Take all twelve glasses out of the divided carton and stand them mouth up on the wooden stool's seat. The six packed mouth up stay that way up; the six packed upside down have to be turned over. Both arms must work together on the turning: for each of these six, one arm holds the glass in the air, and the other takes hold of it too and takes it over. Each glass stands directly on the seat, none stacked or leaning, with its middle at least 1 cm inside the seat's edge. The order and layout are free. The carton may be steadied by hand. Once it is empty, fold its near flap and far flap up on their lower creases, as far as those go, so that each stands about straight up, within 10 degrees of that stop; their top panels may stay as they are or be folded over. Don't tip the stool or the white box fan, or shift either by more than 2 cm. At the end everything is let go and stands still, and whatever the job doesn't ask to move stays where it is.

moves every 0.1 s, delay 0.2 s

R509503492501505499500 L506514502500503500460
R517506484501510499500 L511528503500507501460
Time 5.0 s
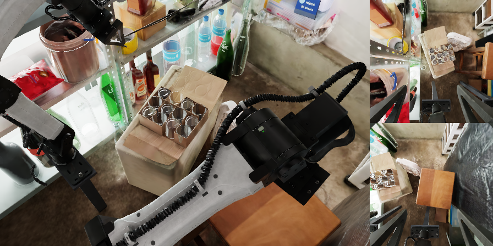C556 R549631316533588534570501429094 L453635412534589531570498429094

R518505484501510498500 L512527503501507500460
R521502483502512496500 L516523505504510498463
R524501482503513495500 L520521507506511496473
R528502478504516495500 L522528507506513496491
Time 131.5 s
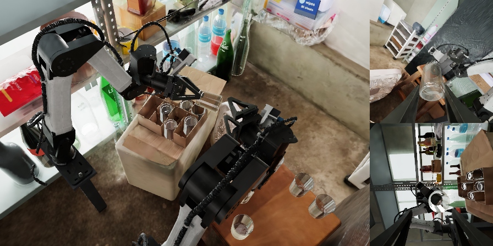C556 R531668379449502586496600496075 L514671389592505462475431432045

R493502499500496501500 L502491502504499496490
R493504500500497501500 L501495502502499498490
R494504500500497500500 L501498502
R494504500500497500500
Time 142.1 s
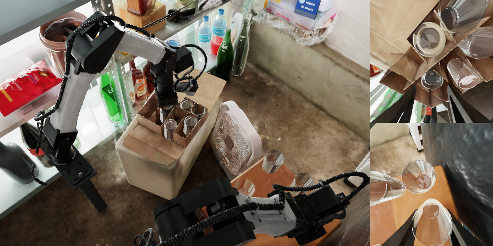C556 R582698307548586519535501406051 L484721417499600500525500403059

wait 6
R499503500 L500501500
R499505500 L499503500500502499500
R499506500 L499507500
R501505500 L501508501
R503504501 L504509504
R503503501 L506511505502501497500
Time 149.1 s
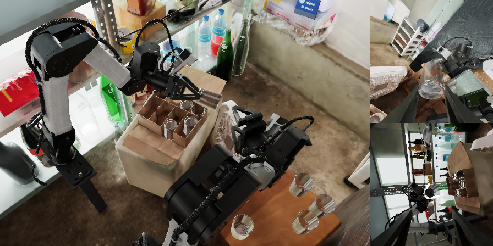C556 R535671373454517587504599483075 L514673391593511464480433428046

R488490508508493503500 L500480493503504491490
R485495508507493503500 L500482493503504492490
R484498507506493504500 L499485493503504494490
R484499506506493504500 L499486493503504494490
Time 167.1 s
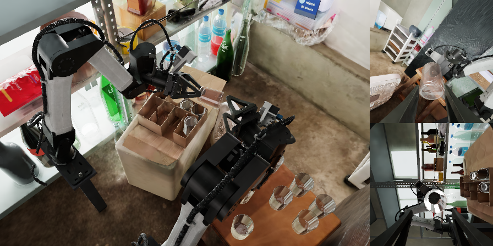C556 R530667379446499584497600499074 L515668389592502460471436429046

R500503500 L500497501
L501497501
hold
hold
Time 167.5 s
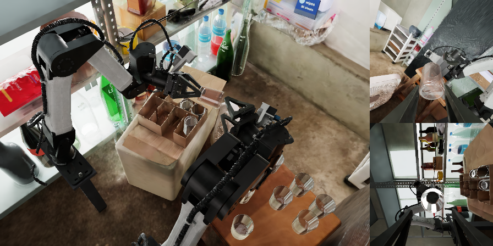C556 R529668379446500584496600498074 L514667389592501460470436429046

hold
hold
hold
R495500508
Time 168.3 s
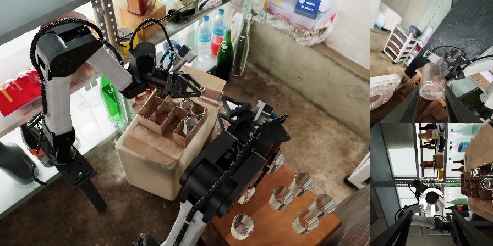C556 R525668381443500582496600497074 L514667389592502460470436429046

R500496524501504499500
R505495517501505499500
R508496512501505499500
R509496509501504499500
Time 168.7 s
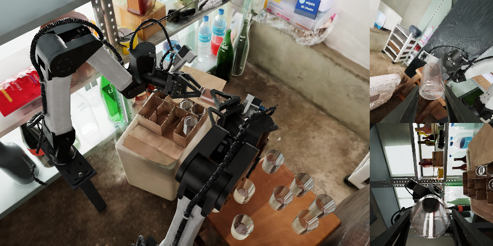C556 R520669386442500581495600497074 L514667389592502460471436429046

R509496508501503499500
R508496507501503499500
R508496507501503499500
R506496505501503499460
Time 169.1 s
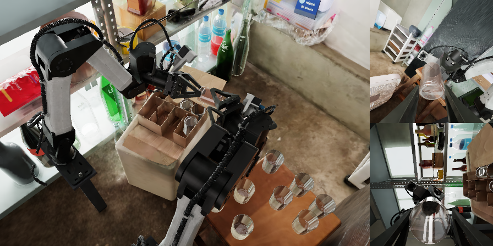C556 R520669387443500582495600496074 L514667388592502460471436429046

R504498503501502499460
R502500501500501500460
R502499501500500500460
R502499501500500500460
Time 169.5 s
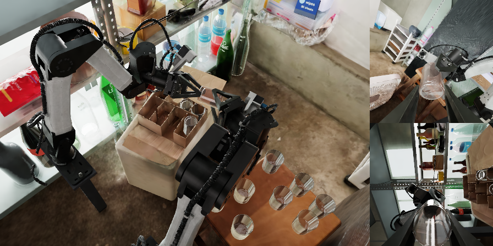C556 R522668389445500583496600497050 L514667389592502460471436429046

R501499501500500500460
hold
hold
L499500499500501500514
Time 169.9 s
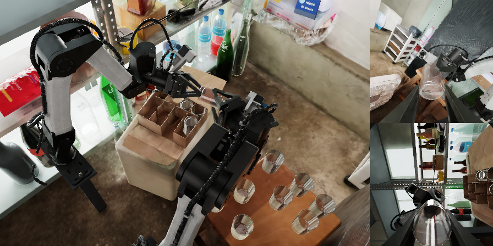C556 R522668389445500583496600497050 L515667389592502461471436429046

L499500499500501500511
L500500499500501500510
L500500500
R499498499
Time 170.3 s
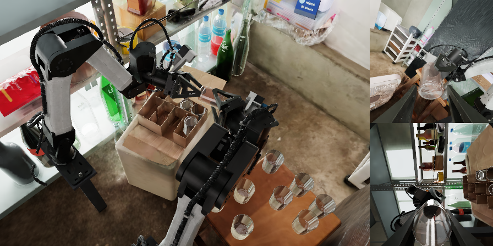C556 R522669389445500584495600496050 L515667389592502461471436429057

R499498499
R512498491500500498490 L489503505500500501500
R525499483499501497490 L479504510501500503500
R523499484499501497490 L480504509501500503500
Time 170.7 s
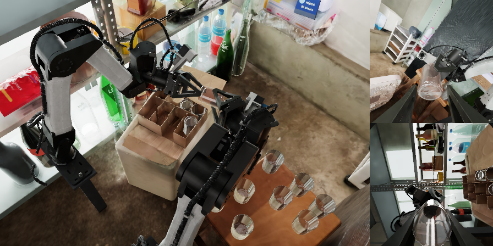C556 R522669389446501584495600496050 L515667389592501461470437428057

R522498474495502493490 L481512510502500509500
R513496466491501488490 L486522508502501516500
R506491467492500488490 L489525506501502517500
R506488462491501485490 L491525510502501519500
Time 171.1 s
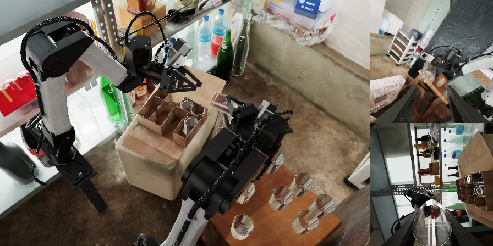C556 R532672384451507587496599490050 L511665392592504462472441425057

R507495458488502485490 L491530510503501522500
R503501465489502489490 L490529507501500519500
R504502461487503489490 L489530508502499521500
R504502458486503487490 L487532509502498523500
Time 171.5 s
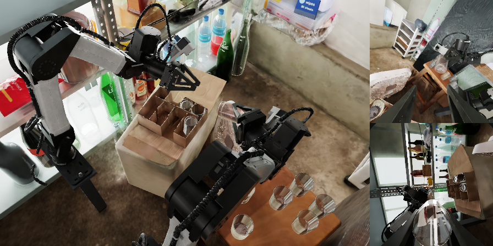C556 R537670375457522588509598480050 L511668396590519461478443421057

R502497466489502489490 L489525509502498519500
R505493463489503487490 L488527510503498520500
R505493460487503486490 L486534510502498523500
R503493466490502489490 L488530509501498520500
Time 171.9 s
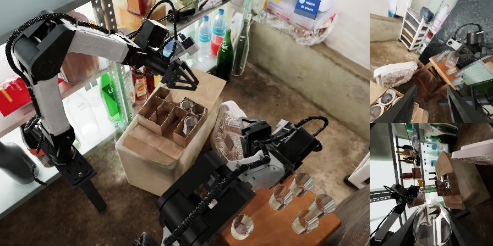C556 R541673365465539585518592465050 L510671398586535463487446417057

R506492463489503488490 L488533511501499522500
R506494460488504487490 L487540510501498525500
R502493467490503490490 L488538508499498522500
R505491464489504488490 L487538507500498523500
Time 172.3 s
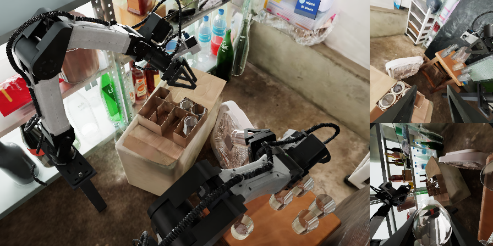C556 R545674355475554581526584452050 L510673402581549468494452412057

R506493461488504487490 L486538508500499525500
R504492468490503489490 L488534506499499521500
R507492464489504488490 L488535505500499523500
R507493462487505486490 L486538503501499525500
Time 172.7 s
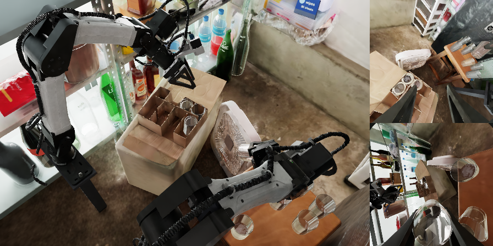C556 R549674344487566574532573440050 L509678407573563474504458409057

R505493468490504489490 L488534502500500522500
R507492464489505487490 L487535504500499523500
R507496461487505487490 L485536505501499525500
R504497467489504490490 L486533503499499522500
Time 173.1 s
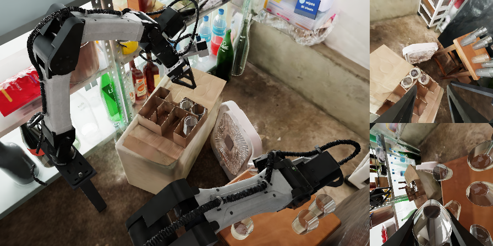C556 R554674335500576565537561430050 L508682410563575479510465407057

R504499464488504489490 L485535503500499523500
R505502460486505489490 L483537504501499525500
R502502466488504491490 L485534503500499522500
R503503462487505490490 L484535503500499524500
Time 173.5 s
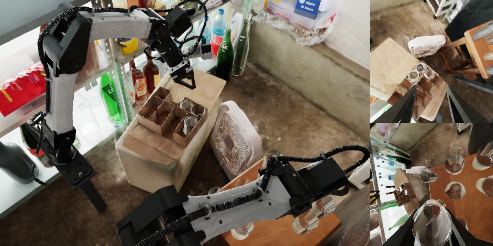C556 R559673326513582556539547421050 L507685413551585484515473405057

R504504460485506488490 L482536504501498526500
R501504466488505491490 L483533502500498523500
R506503464487505488490 L481536502501498524500
R510503461486506486490 L479539503501498526500
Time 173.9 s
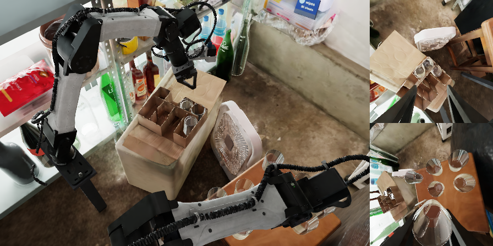C556 R562674315525587543538532413050 L508689417538592491519482403057

R508502467489505488490 L481536503500498523500
R511508468489505486490 L481540503500497524500
R514514470489504485490 L478543502501497525500
R513518470489504485490 L480543503501497524500
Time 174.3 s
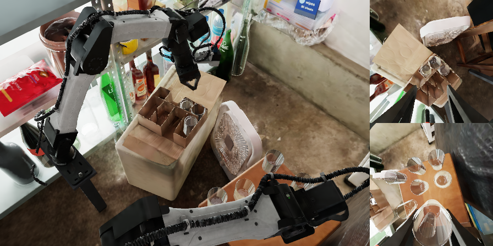C556 R564676305534589530535517408050 L507694420525597497521492403057

R512522478492503487490 L480549500500497521500
R511521488496502488490 L479550498498496518500
R510520494499501490490 L480549497498496516500
R509518497500500491490 L482547497498496514500
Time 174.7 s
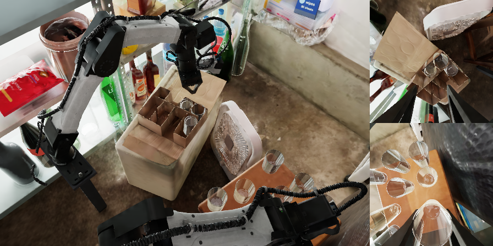C556 R566685297540590519533505406050 L506701422513599502521499402057

R509514497500500492490 L483542495497496512500
R507514498500500494490 L485541495497496510500
R505512498500501495490 L485539494496496509500
R504512498500501496490 L484540493496496509500
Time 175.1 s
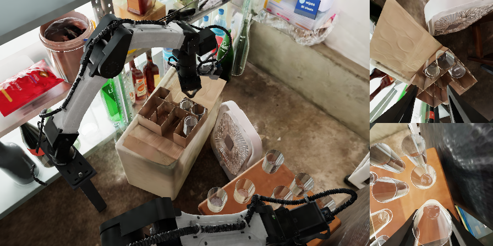C556 R567691297544588518533503406050 L505707423507600503521501402057

R503511498500501497490 L484540492496496510500
R502511498501500497490 L483539492496496510500
R501511498 L484539492496497509500
R500511498 L483538491496497509500
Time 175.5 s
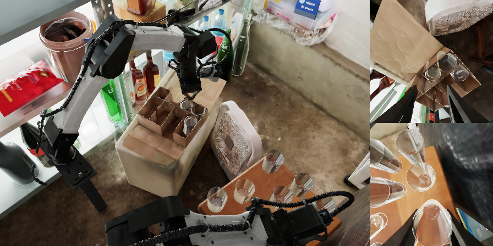C556 R568695297546587518533502406050 L505711424507600503522502402057

R500509498 L483536491495497509500
R500506498 L483534491495497509500
R500503498 L484532491495497509500
R500503498 L483530491495497509500
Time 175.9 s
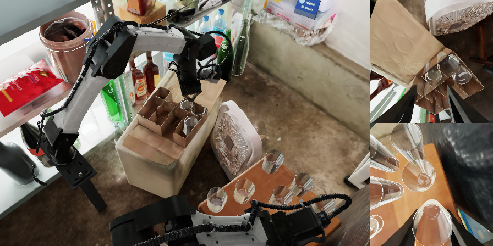C556 R568697296546587518533502406050 L505713424507600504522502402057

R499503498 L483530491495497509500
R499503498 L483529491495497509500
R498502498 L483529491495497509500
R500500500 L484526491496497509500
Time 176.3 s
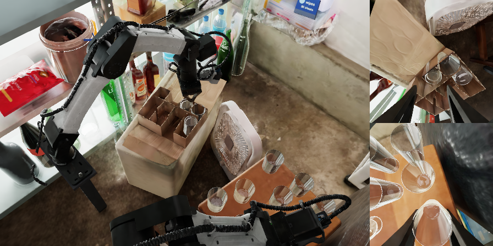C556 R568698296547586518533502405050 L505714424507600504522502402057

L488516494497498506500
R501498501 L494505498499498503500
L498498500
L499497500
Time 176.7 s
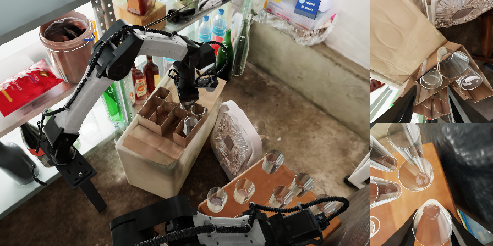C556 R568698296548586518532502405050 L501721422500600500524500403057

L499497499
R500498501 L499497499
L499497499
R500498501 L499497499
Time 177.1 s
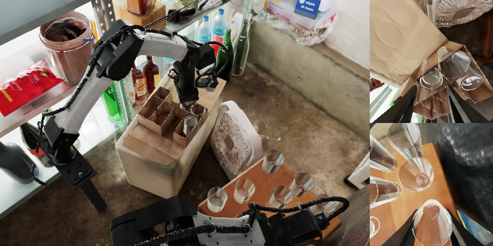C556 R568699296548586518533501405050 L501721422499600500525500403057

L499497499
L500497500
L500497500
L501497500
L502497501
L502497501
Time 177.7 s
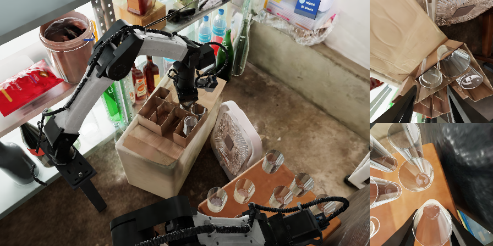C556 R568699296548586518533501405050 L501721421498600499525500403057

L502498501
L502498501
L502498502
R499502500 L501500502
R499504500 L499502502
R499505500 L499505502
R500506500 L499509502
R500507500 L499511502
R500507500 L499514502
R500507500 L499517502
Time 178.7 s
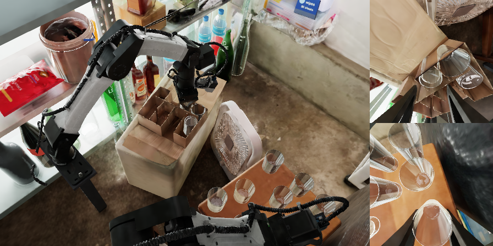C556 R568698296548586518533502405050 L501721421498600499525500403057

R500506500 L498520501
R500506500 L497520501
R500506500 L497519501
R500506500 L497517501
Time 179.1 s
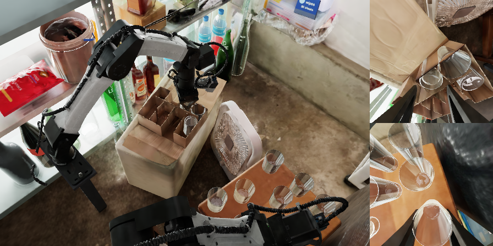C556 R568699296548586518533502406050 L501722422499600500525500403057

R500506500 L497517500
R500505500 L496517500
R500504500 L496517500
R499503500 L496515500
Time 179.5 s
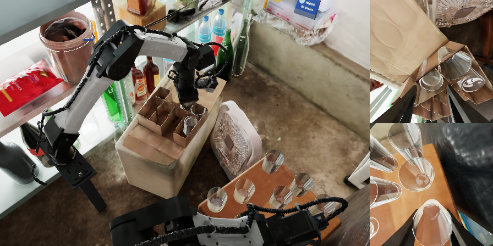C556 R568699296549585518533502406050 L501723422500600500525500403057

R499503500 L498511500
R498503499 L500504500
R499503500
R499503500
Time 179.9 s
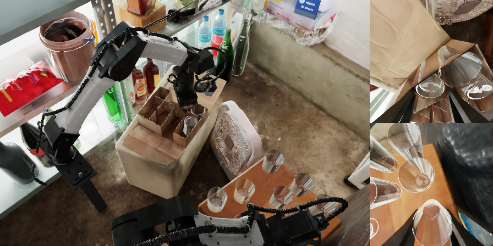C556 R568699296549585518533502406050 L500727421498600499525500403057

R499503500
R499503500
R499503500
R499503500
R499503500499500501520 L500499500500501500460
R499503500499500501520 L500499500500501500460
R499503499499500501517 L499499500500500500460
R499499499 L500499499500500500460
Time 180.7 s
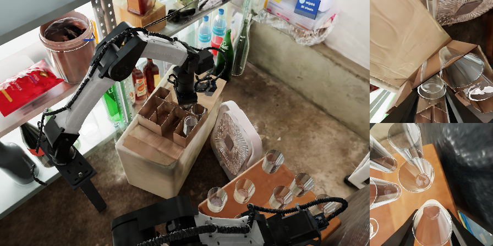C556 R568700296549585518533502406059 L500727422499600501524501403045

R499497499 L499499499500500500460
R499497500
R501487499 L500491500
R502478499 L501482500
R502466499 L502470501
R504455501 L502458501
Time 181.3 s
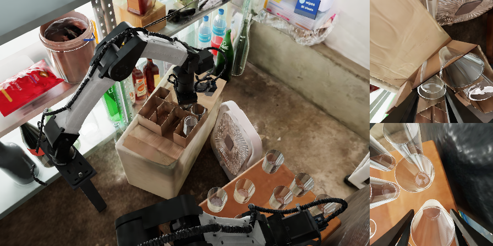C556 R568700296547586518533502406068 L500727422499600501524501403045

R503452500 L503447501
R498455499 L504438503
R491457502501500505500 L504428501501500497490
R485455507503499508500 L503422499501500495490
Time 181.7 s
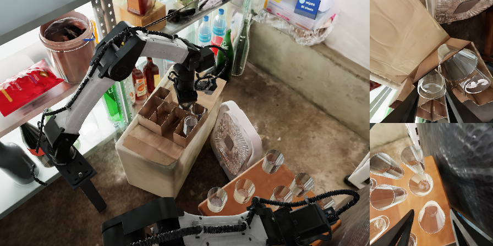C556 R571688297551584519533501406068 L500723421496600499524500403045

R480461519508496512508 L503423493498500489490
R474468530512493515508 L504425486494500483490
R472482528512494516500 L505438486493500483490
R469490532514494519500 L504449482490500481490
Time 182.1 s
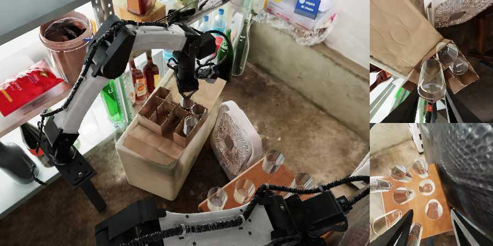C556 R570675299548585523535505407073 L501707421501600500524499403045

R469493537517493521500 L505459478488500479490
R476495531514495517500 L505470481490500482490
R476495534515494518500 L513466484491500477490
R475495537516493519500 L521461487492500471490
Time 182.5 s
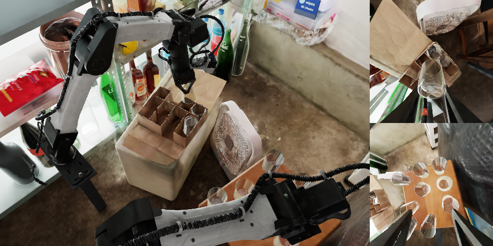C556 R564672309534587536540521411075 L500696416514599490524487404045

R473493545519491521500 L522459484491500467490
R471493548521491522500 L523457484491500465490
R470492549521491523500 L526456484491500463490
R470490549522491523500 L528456484491500462490
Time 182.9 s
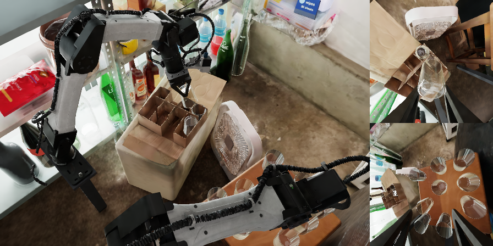C556 R559672319518584551543540419075 L500693410530593480522473406045

R471488550522491523500 L528456485490500462490
R472487550523491523500 L529454485490499462490
R475485551523491522500 L529451486490499461490
R477484551524491521500 L528449486490499461490
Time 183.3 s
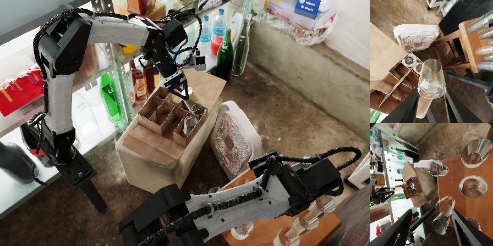C556 R551673333497575566539562432075 L503690403553580471515458411045

R478484551524490521500 L527446487490500460490
R478484550524490521500 L526445488491500459490
R477486549523490522500 L525443488491501459490
R475486548523490522500 L524441487491501459490
